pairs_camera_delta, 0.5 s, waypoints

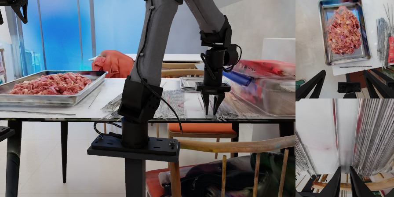R 205 40 801, -1 97 25, 100 3 -7, 22. L -471 -274 856, 11 73 67, 98 4 -20, 92. Camera 262, 0 -97 -26

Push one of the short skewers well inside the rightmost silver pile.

R: position x=+8 y=-9 z=-2 rotation rx=-0.4 ry=+0.3 rz=-1.3 grip=+1 | L: position x=+0 y=+0 z=+0
